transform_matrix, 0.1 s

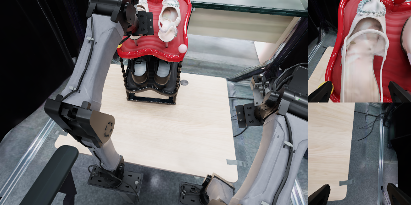R 227 -278 251, 52 -22 -83, 9 -95 31, 92. L 418 173 402, 80 13 -58, 21 -97 8, 91. Camera -121 0 700, 60 11 -79, 18 -98 0
right matrix: 0.851 0.087 0.518 0.227 0.234 -0.946 -0.224 -0.278 0.471 0.312 -0.825 0.251; gripper: 0.092
left matrix: 0.560 0.214 0.801 0.418 0.186 -0.974 0.131 0.173 0.808 0.076 -0.585 0.402; gripper: 0.091

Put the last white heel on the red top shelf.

right matrix: 0.851 0.087 0.518 0.227 0.233 -0.946 -0.223 -0.278 0.471 0.311 -0.826 0.251
left matrix: 0.632 0.228 0.740 0.373 0.179 -0.973 0.147 0.170 0.754 0.040 -0.656 0.410; gripper: 0.092
